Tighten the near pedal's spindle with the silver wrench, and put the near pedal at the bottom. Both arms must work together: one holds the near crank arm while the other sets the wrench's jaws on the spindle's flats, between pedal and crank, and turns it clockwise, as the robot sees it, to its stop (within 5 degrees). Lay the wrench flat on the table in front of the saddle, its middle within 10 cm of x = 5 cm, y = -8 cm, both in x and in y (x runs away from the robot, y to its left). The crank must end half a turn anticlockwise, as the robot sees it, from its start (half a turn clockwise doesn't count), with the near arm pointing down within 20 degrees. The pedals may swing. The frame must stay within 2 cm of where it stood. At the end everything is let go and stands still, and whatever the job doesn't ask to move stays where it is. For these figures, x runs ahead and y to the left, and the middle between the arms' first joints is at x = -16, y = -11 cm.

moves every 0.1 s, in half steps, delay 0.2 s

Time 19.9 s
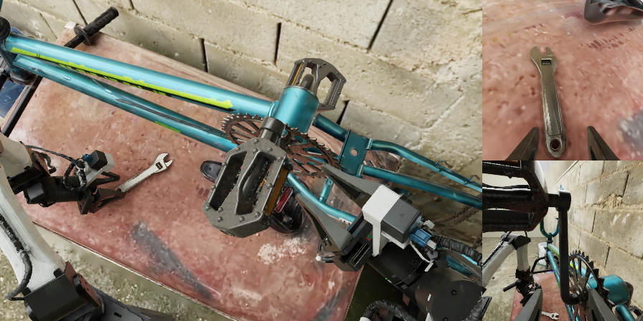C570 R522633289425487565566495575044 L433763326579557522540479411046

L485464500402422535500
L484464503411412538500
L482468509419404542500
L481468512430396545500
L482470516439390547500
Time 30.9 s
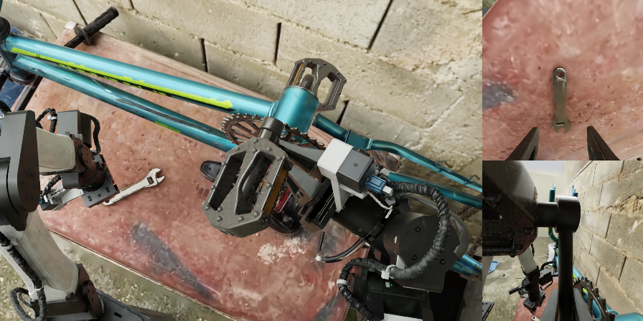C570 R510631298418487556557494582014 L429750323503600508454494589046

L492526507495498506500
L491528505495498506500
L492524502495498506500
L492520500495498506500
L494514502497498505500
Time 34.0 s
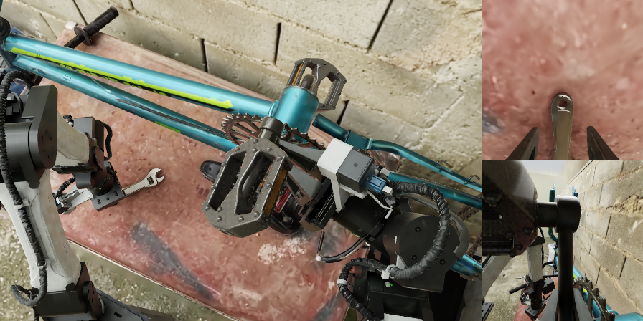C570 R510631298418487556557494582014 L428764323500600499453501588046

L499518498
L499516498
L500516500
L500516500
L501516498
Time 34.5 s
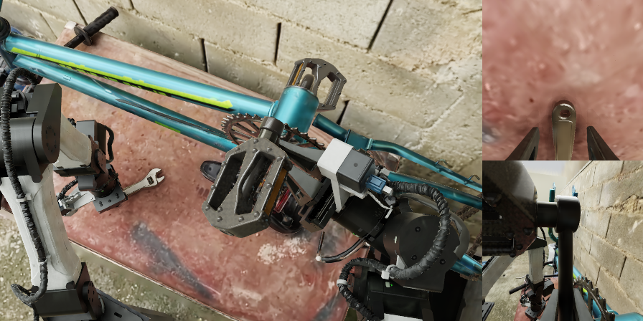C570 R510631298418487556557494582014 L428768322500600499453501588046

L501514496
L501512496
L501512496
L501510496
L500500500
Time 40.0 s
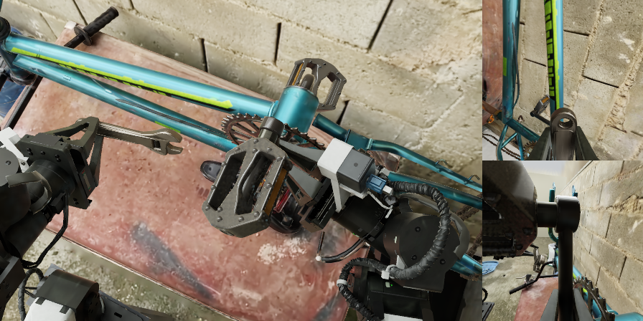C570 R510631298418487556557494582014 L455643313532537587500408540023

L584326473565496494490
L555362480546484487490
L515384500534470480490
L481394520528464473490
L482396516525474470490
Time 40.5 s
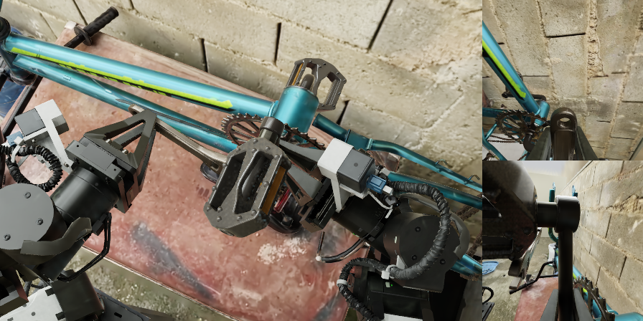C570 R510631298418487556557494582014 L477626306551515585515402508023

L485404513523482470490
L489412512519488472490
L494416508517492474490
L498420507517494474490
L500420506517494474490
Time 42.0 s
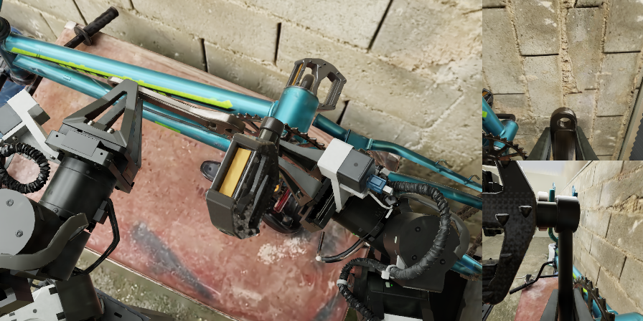C570 R510631298418487556557494582014 L475612308537498593502400497023

L502504499
L502504499
L502504499
L502504499
L502504499
L500504500
hold
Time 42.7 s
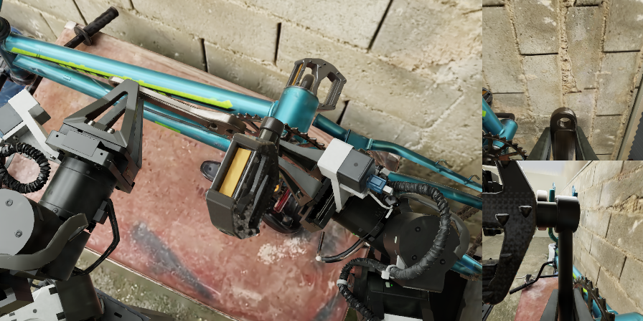C570 R510631298418487556557494582014 L475612308538498592502400497023

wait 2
L498504501
L502500501
L504498501
L507498502500500500490
L507496502
L506496500
L504496501
L502494501
L502494501
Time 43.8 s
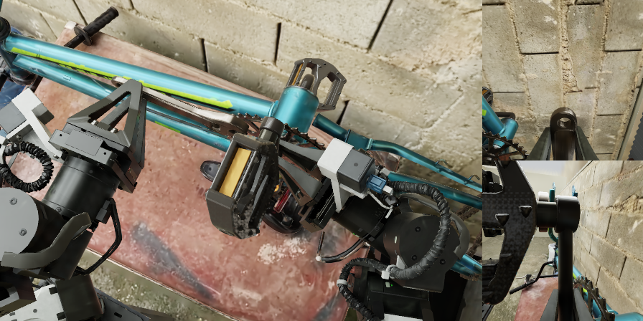C570 R510631298418487556557494582014 L476612308538499592502400498023

L504494499
L502494499
L500494500
L498494501
L500494500
L500496500
L498496501
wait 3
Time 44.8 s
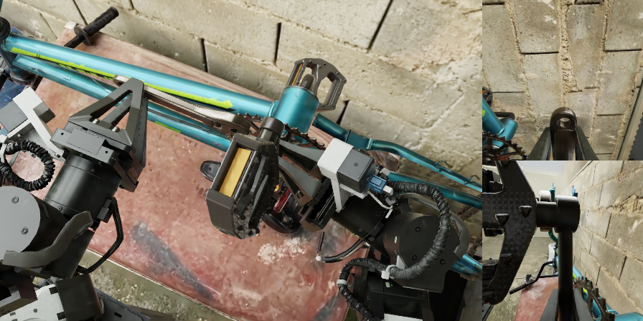C570 R510631298418487556557494582014 L476612308538499592502400498023

hold
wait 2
R494500502498500494490
R489502505496500487490
R485500506494500481490
R483502507493500477490
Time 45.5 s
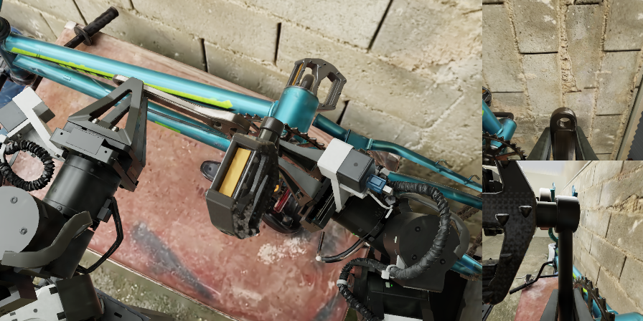C570 R510631298418488556557494582014 L476612308538498592502400497023

R481502508493500477490
R483504507491500478490
R487504506495500483490
R493502504497500488490
R496502501498500494490 L509500495
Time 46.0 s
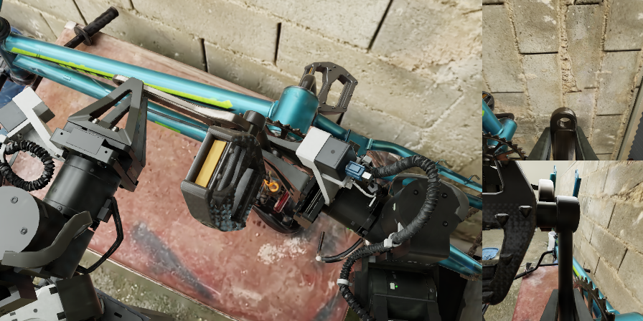C570 R507631299418501557557491582014 L476612308538498592502400497023

L515500494
L519500492
L523500493
L523500493
L525500493
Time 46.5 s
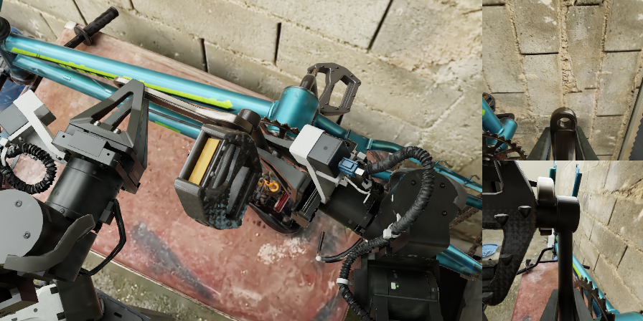C570 R507631299418503557557491582014 L477612308537499593502400498023

L527500492
L527498494502506499490
L528498496502508499490
L528498496502508499490
L528498496501510498490
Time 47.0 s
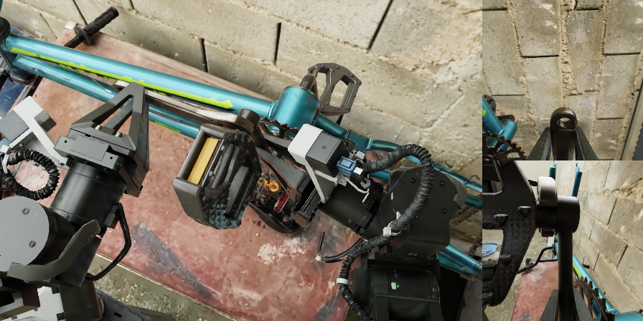C570 R507631299418504557557491582014 L476612307534499594502400498023

L529500498501510498490
L529500498501510498490
L529500498501510498490
L529500498501510498490
L524488497505510509490
L520476496510508520490
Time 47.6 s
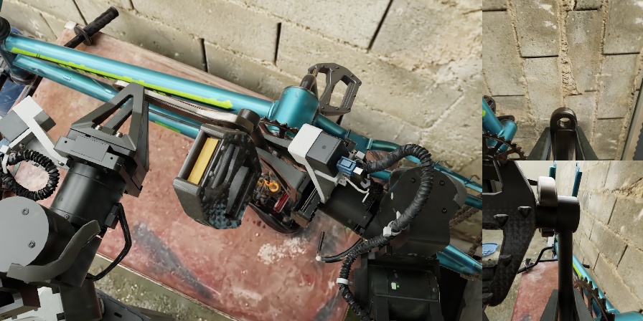C570 R507631299418504557557491582014 L476612307534498594503400497023

L517460495516508535490
L515450494521508542490
L519446492522508548490
L522446489525508549490
L525446486525506551490
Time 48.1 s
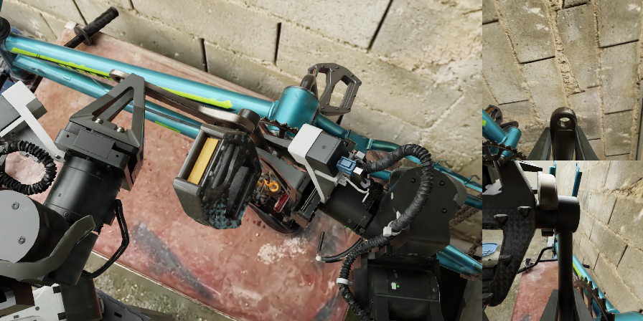C570 R507631299418504557557491582014 L477607307534498594517402491023

L527448484525506551490
L528450481525504551490
L532452480525504551490
L534456480525504551490
L535458477525506551490
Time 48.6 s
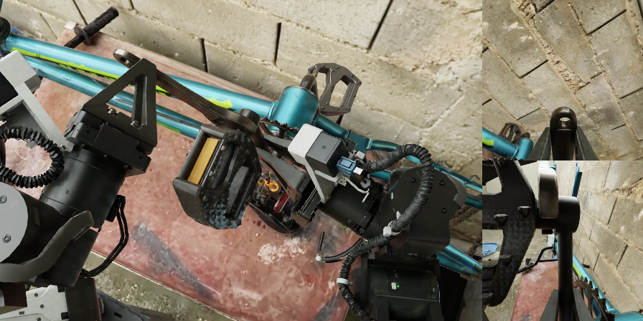C570 R507631299418504557557491582014 L481597305536496593551417477023

L538462479523506550490
L537466477522506548490
L535472477521506544490
L533476478520506540490
L534480480517506537490
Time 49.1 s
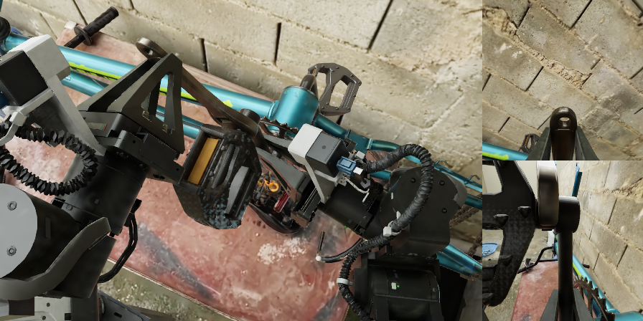C570 R507631299418504557557491582014 L488590302537495593574441467023

L534484480516506535490
L532488480516506533490
L530492483515506529490
L532492482515508531490
L500500500500500500490
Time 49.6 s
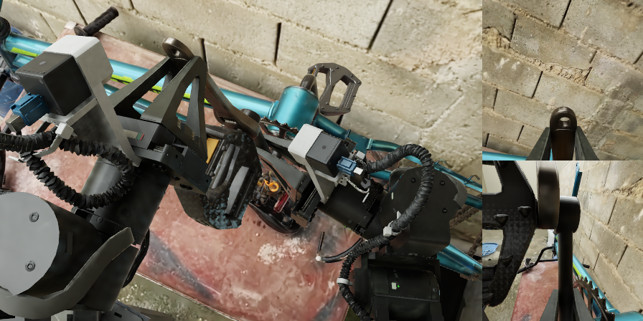C570 R507631299418504557557491582014 L493587300537494593584460464023

L500500500500500500490
R496500501
R496500501
R496500501 L505498496502500508490
R496500501 L513494494506500515490
R496500501 L519492492508500521490
R496500501 L524490489512502526490
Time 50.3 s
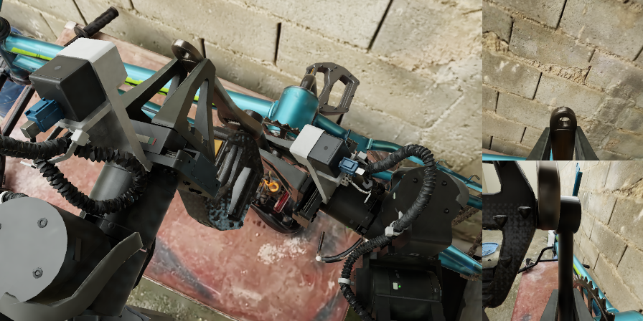C570 R507631299418504557556491582014 L494586299537494593586464464023

R496500501 L528490488513502530490
R494500502 L528490488516502533490
R494502502 L530492487516502535490
R492502502 L528492488517502539490
R491502505 L522494489514502533490
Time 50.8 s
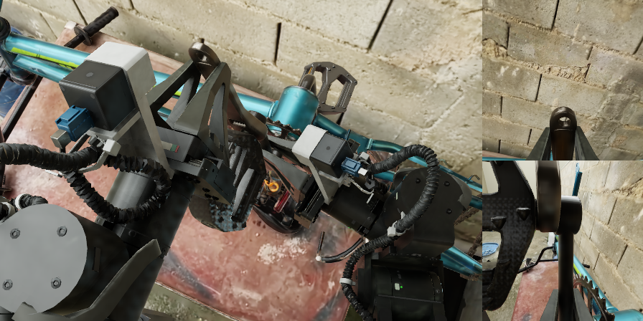C570 R508631299418504557556491582014 L498585298537494593589473463023

R491502505 L500500500500500500490
R489502505 L500500500500500500490
R489502505
R489502505
R489502505 L485504506494500487490
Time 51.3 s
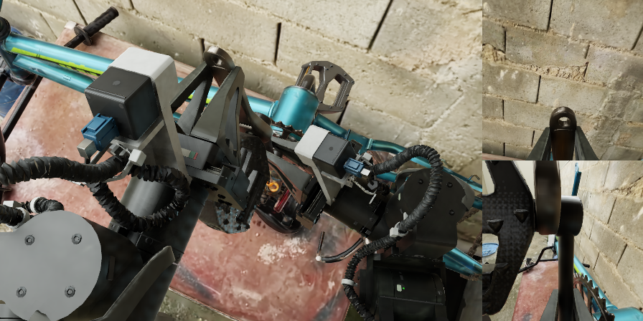C570 R508631299418504557557491582014 L500585297537493593590478462023

R489502505 L470510513488500474490
R489502505 L468500513489502476490
R489502505 L471492508492502481490
R489502505 L475476507497504488490
R489502505 L473462506498502492490
R489502505 L467444508498502492490
R489502505 L458428506499502490490
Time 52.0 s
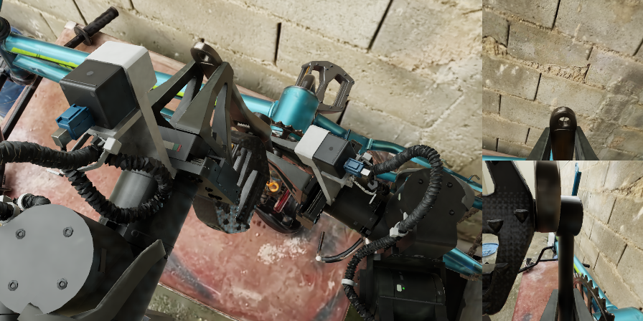C570 R508631299418504557557491582014 L498585298536494593588470464023

R489502505 L429420514497502474490
R489502505 L398410523492502457490
R489502505 L363444538481500426490
R489502505 L337476548472496404490
R489502505504498499535 L313508552467492387490
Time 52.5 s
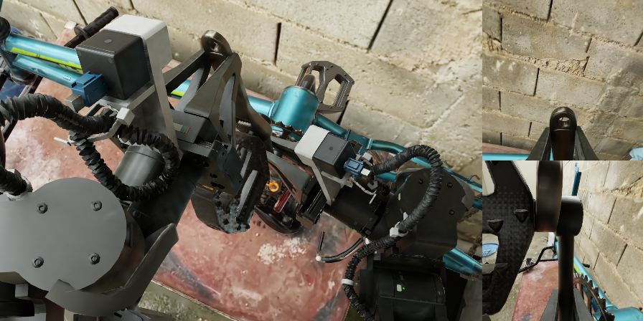C570 R508631299418504557557491582014 L500585300540502592589473462023

R489502505502498499535 L314544548462488390490
R490500503504498499525 L380606533453502410490
R501496502 L446650530442518423490
R513492494506500498500 L493692527429528443490
R523492485506500498500 L500710508420532455490
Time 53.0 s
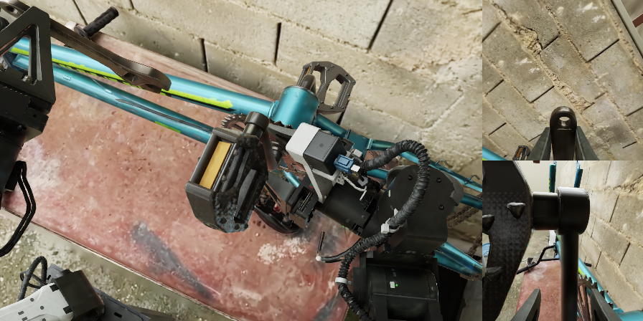C570 R506632300418505557556493582047 L459587311525494597553418481023

R540492472506498498500 L510712483417534464490
R554492457506498498500 L510716470415532473490
R566490447506498498500 L511722466413528480490
R562494434506494498500 L508726462412524484490
R527494436497494503500 L516726456415518494490
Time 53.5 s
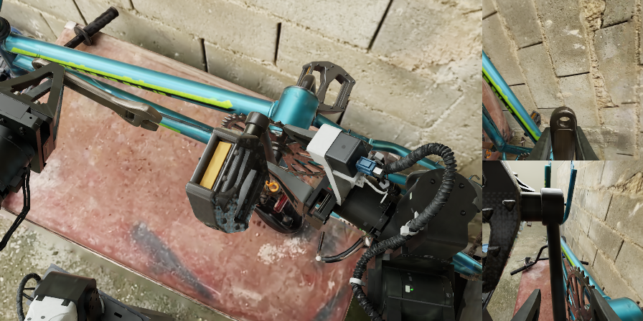C570 R511631299419505559558493581047 L452617316531523592532406513023

R495494441485496506500 L521724450418516503490
R466484441469506515508 L531722447422512517490
R455474440455514524508 L531720447424506526490
R455466440446526528509 L527720448429500535490
R463460446442534529505 L513716452431490543490
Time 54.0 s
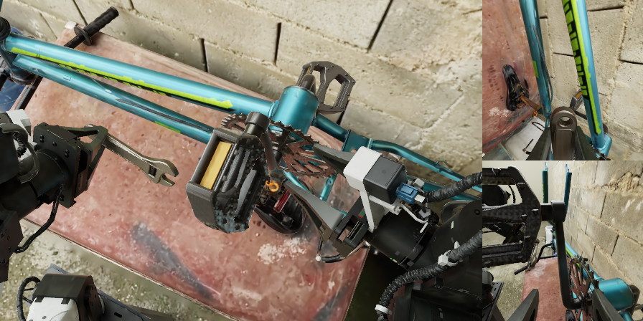C570 R517628290422506562562501578053 L456659312540563566533423554023

R470460453441542527508 L506710457436486546490
R473466456439546528505 L504698463443484548490
R479472458441552527508 L506692465449486546490
R484478461441558527505 L512686463455490544490
R491478461445564526508 L524678460463498538490
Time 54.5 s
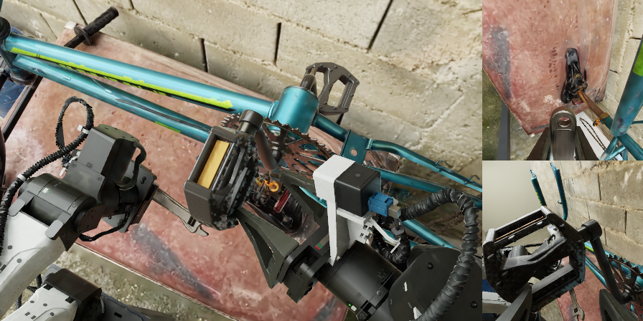C570 R506618280431516571571535561065 L466700304524593528551463577023

R498476463448568523505 L535672456468504534490
R505476467452574520507 L542666452477512530490
R512482476451580518505 L546660451483516526490
R517490480453584516507 L527646463489512520490
R524492481454588513505 L510632476494506514490
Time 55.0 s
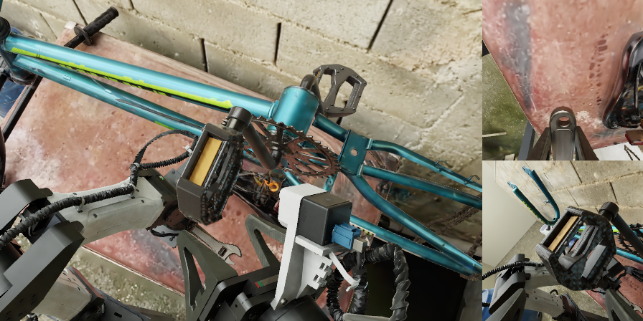C570 R495609269448531579576560526077 L478735297506600504562493578023

R531500485461580509505 L495594491497500511490
R540508486468570505500 L484566494498498509490
R553516489481552499500 L476534490497498511490
R552516491489534497500 L466518483496500514490
R542516494494520493500 L457510473491500519490
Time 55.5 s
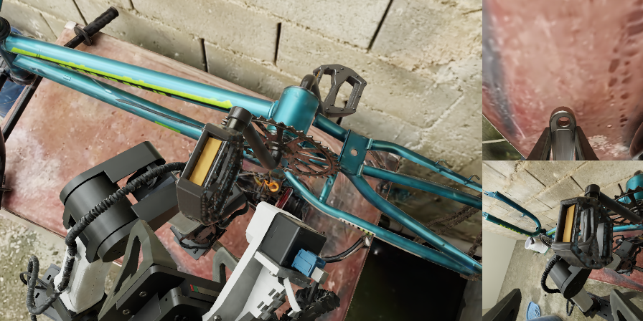C570 R489604266475549584571568482085 L485757296505600503566495575023

R528506496499512496500 L449510469490500522490
R518500499501508498500 L446510466488500522490
R513500500 L444512464488500522490
R510500499 L446510464488500522490
R506500498 L446510466488500522490
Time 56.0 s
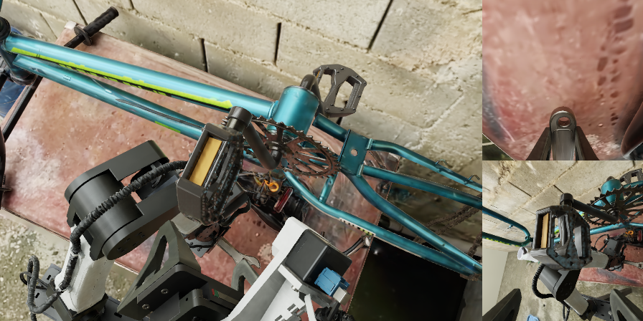C570 R493606265485552584569567471085 L487758297508600505565491575023

R504500499 L451508466487500520490
L458506471489500518490
L469504478491500513490
L482500487494500508490
L491500492
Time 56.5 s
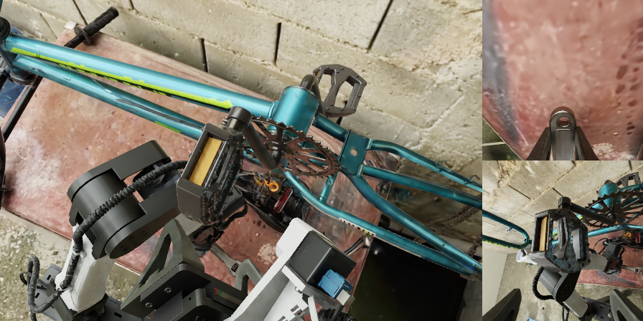C570 R494606265486552585569566471085 L482759294501600502566498575023

hold
hold
hold
hold
hold
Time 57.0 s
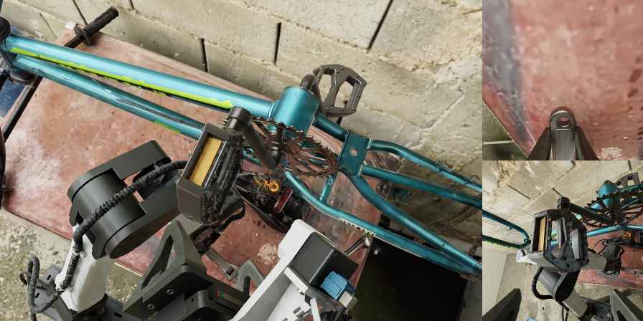C570 R495606265486552585569566471085 L480759293498600499566502575023

R498504501506496492500 L504516501
R498508501512492484500 L504532501501498498490
R497510503526486469500 L509542504
R496502507539482464500 L520540513506498492490
R495496512548480459500 L528530519509500487490
R492484517554482457500 L534524523509500487490
R489476518556484455500 L534514525509500487514
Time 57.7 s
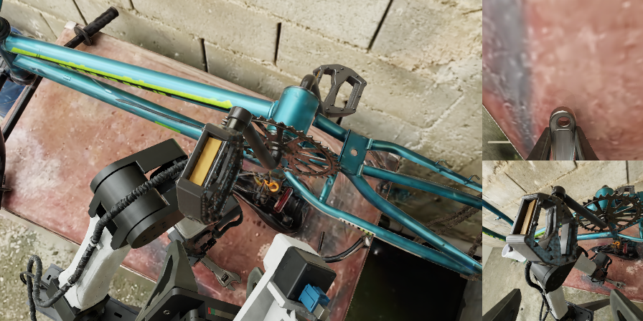C570 R496614263489549587583553481085 L477765290493600496565508575023

R487474518557488452500 L534506523509500487506
R489474518557492452500 L531500522509500487521
R492474515556496450500 L529500521507500490513
R495468512557498452500 L521480515505500490509
R496464509557500452500 L514460511506500492500
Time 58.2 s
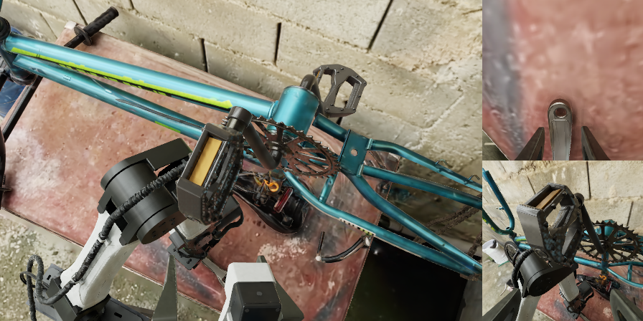C570 R495620264490526596597523504085 L478768291495600497565505576039

R498464509557502454500 L478424519507500490500
R497462505557504454500 L442394523508502491500
R497458503557504454500 L397402540508504493500
R500454500558504456500 L368426549508506498500
R503452497558506456500 L357446554508514498500
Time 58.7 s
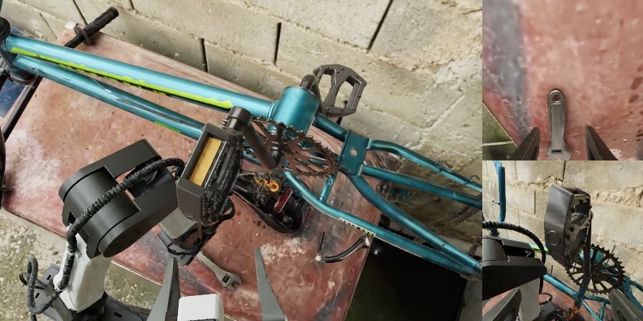C570 R494625266493501600598483507085 L475757294501600503564497577044

R505452494561504457500 L359450552510520497500
R503450495562504455500 L366448554511526495500
R498454494564504454500 L373446556513530494500
R493458492563502451500 L376448555512532492500
R490462486564500448500 L379444562514534492500
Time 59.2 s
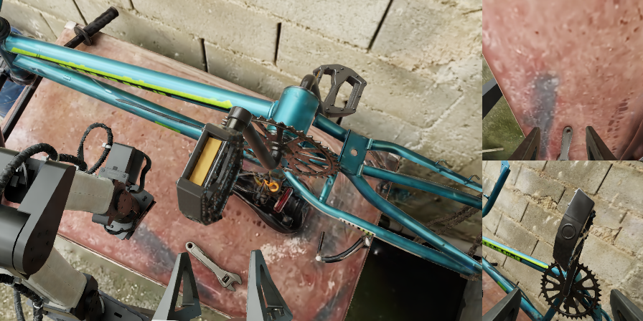C570 R496627267494476597587451493085 L445746306502600510557491581044

R488454493559498458510 L403446566516534491500
R483448499552496464510 L425452557517532493500
R478442511539494478505 L466468533511528495500
R476442519528492488500 L492482515507522494500
R474438526521490494500 L502488508505516494500
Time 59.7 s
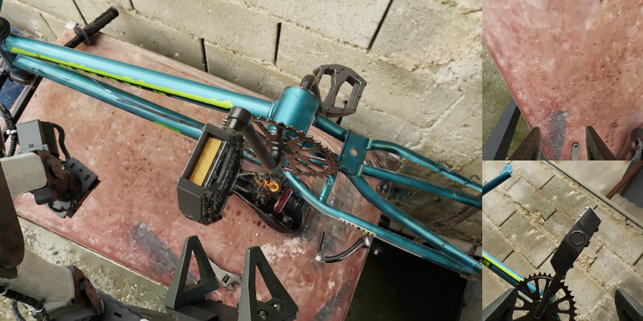C570 R496627270489457590570433476094 L422738315505599515561485578044

R474430533518488499500 L499490511505510496500
R475430534515488502500 L498488515507506496500
R470442540511488501500 L497488518508504498500
R469456536508486498500 L497490518508504498500
R472464531506488498500 L496490516506502498500
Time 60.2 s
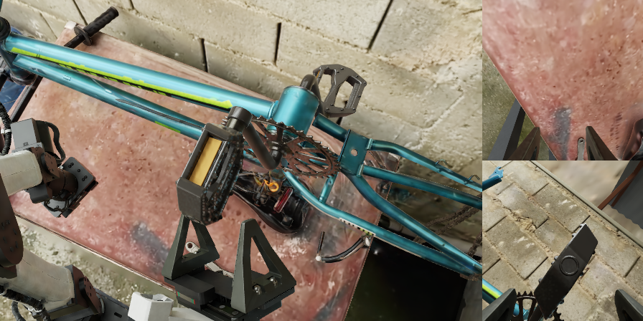C570 R495619277488449585566432468094 L422737315508599514567484572044

R476472519506488498460 L496494509
R478476511506488498460 L497496505
R481480506506488500460
R483478505506490500460
R486472502509490502460
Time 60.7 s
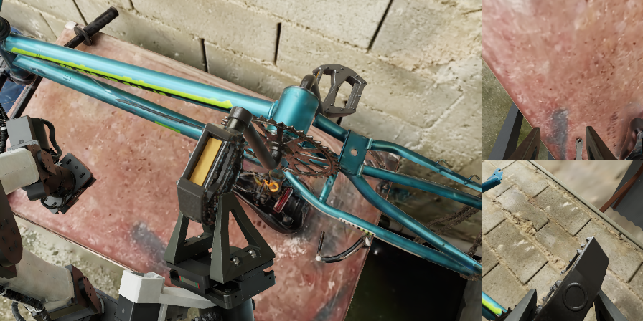C570 R493617281487450585566431470051 L422736317510598516568482571044

R493464496512492505469
R494464495512492505469
R496462495512492505469
R502462493512494507490
R505460490511496509490
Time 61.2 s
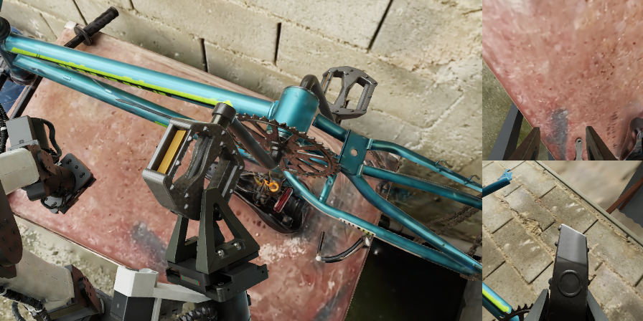C570 R491619282483452586564428473032 L422736317510598516568482571044

R509458489512498511490
R511458488512500511490
R511458488512500511490
R511458488512500511490
R511458488512500511490
R511458488512500511490
R513458488512500511490
R513458488512500511490
R513458488512500511490
R513458488512500511490
R513458488512500511490
R513458488512500511490
R490486501504498501490
R468514513495498489490
R444532523492498479490
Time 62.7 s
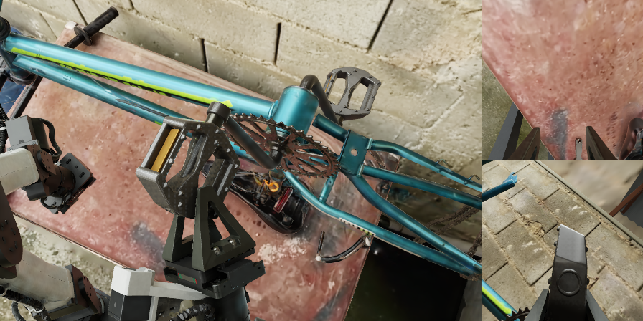C570 R490619283481453586563427474032 L422736317510598517568481571044

R429544529488502472490
R422566533486504465490
R423582535484506459490
R434598532483506457490
R442608529483506457490
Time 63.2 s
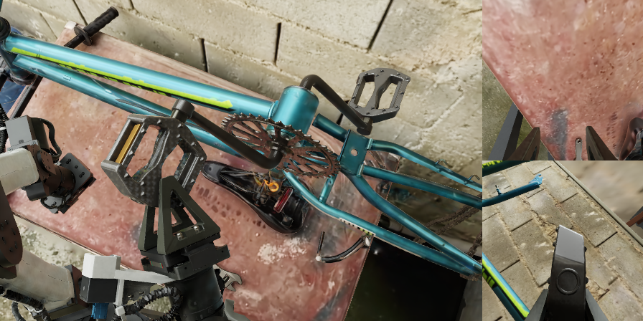C570 R480626287473460588554418480031 L422736317510598517568481571044

R457618523483506455490
R468628518483504455490
R479644508482502451490
R490660503479500448490
R511672495477500442490
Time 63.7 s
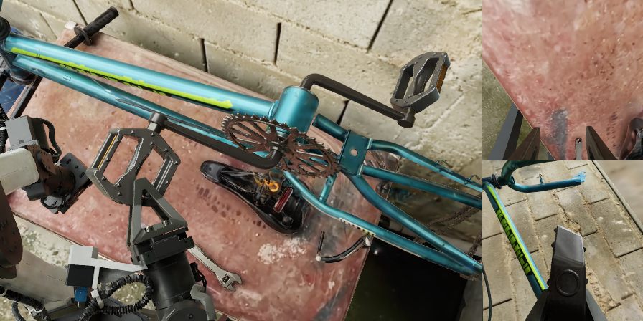C570 R470644292467476591533406487031 L422736317510598517568481571044

R530680487476500438490
R553674476476500438490
R574666468476502438490
R592646459476504440490
R605626453477504442490
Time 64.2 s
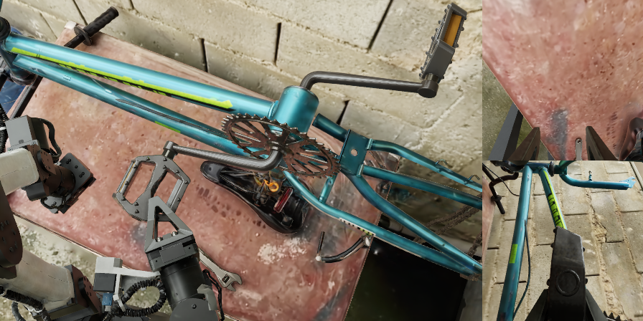C570 R472671291462498593504400499031 L422736317510598517568481571044

R620604446477504444490
R629586442478504446490
R627562442480504452490
R619540444484504459490
R595522454487504468490
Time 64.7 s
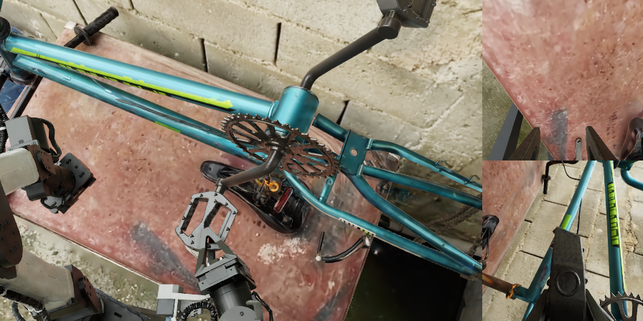C570 R492690283466523591470405513030 L422736317510598517568481571044

R574512462491504476490
R543508475496504487490
R523506485498502494490
R512506490499504498537
R508506493502504499537
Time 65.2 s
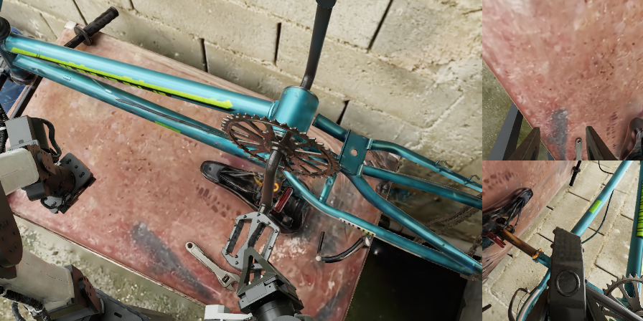C570 R507692277472536589454414520030 L422736317510598517568481571044

R508506493501504498530
R508512493
R508512493
R508514493
R508518493
